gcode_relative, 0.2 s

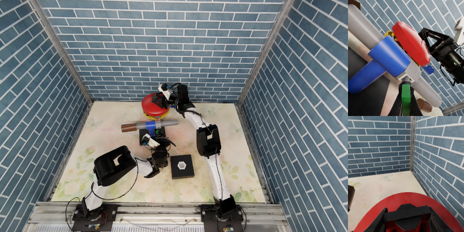R 575 44 219, 26 96 -9, 97 -25 3, 54. L 376 13 131, 99 14 -1, 9 -62 78, 9. Camera -108 -59 899, 63 -1 -78, 0 -100 2

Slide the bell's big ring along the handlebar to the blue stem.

T1 G91 G1 X0.0 Y0.0 Z0.0 A0.0 B0.0 C0.0 S42.6
T2 G91 G1 X1.4 Y1.3 Z0.3 A19.4 B2.9 C0.4 S0.0
